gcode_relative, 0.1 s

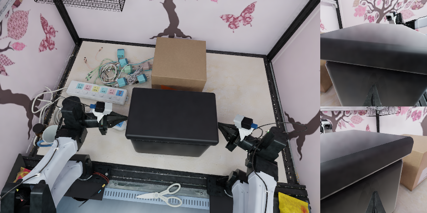R 197 -204 197, 53 85 -8, 84 -53 -6, 0. L 187 146 194, 20 -98 -6, -98 -20 3, 0. Camera -82 0 841, 46 3 -89, 10 -99 2

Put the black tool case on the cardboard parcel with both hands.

T1 G91 G1 X-1.6 Y4.3 Z3.4 A0.0 B-0.2 C1.4 S0.0
T2 G91 G1 X0.2 Y-3.5 Z2.4 A0.0 B0.1 C-0.9 S0.0
